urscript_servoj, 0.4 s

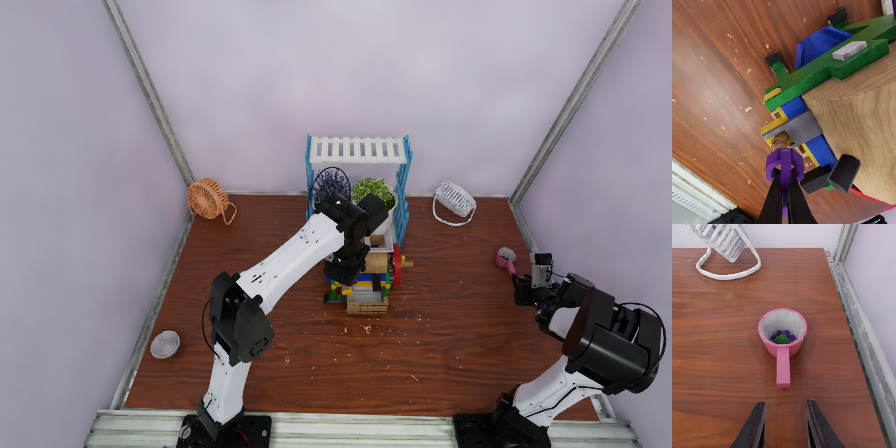R joints -36 98 31 31 -31 -20, 364 -462 53, 87 0 -50, 1 -100 0, 30. L joints -43 116 119 -87 -2 -103, 294 29 188, 9 -5 -99, 85 -51 10, 5. Camera -115 58 882, 64 0 -77, 0 -100 0
servoj([-0.6350, 1.7143, 0.5494, 0.5419, -0.5377, -0.3491]) # right
rq_move(173) # right
servoj([-0.7510, 2.0197, 2.0781, -1.5183, -0.0264, -1.7957]) # left
rq_move(242) # left

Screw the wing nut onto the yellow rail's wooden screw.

rq_move(171) # right
servoj([-0.7501, 2.0428, 2.0583, -1.5081, -0.0281, -1.8023]) # left
rq_move(255) # left
